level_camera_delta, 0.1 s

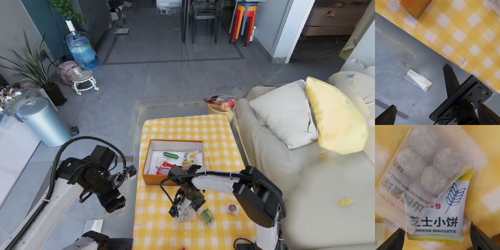R 13 837 303, -2 100 2, -71 -3 70, 73. L -270 675 266, 13 99 11, 64 0 -76, 91. Camera 859, 0 73 68, 100 0 0

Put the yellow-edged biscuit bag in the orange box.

R502509498498500497499 L500500500500500500501
